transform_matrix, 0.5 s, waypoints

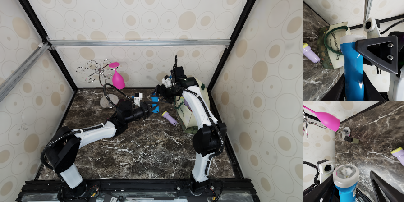R 413 -104 271, 28 65 -71, 8 -75 -66, 74. L 354 -98 269, 47 -88 -4, -15 -12 98, 33. Camera -120 -59 878, 64 -2 -77, -1 -100 1
right matrix: 0.958 0.080 0.277 0.413 -0.126 -0.748 0.652 -0.104 0.260 -0.659 -0.706 0.271; gripper: 0.074
left matrix: 0.871 -0.151 0.467 0.354 0.453 -0.121 -0.883 -0.098 0.190 0.981 -0.037 0.269; gripper: 0.033

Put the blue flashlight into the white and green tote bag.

right matrix: 0.949 0.104 0.297 0.413 -0.130 -0.731 0.669 -0.091 0.287 -0.674 -0.681 0.273
left matrix: 0.872 -0.154 0.464 0.354 0.449 -0.123 -0.885 -0.099 0.194 0.980 -0.038 0.269; gripper: 0.018
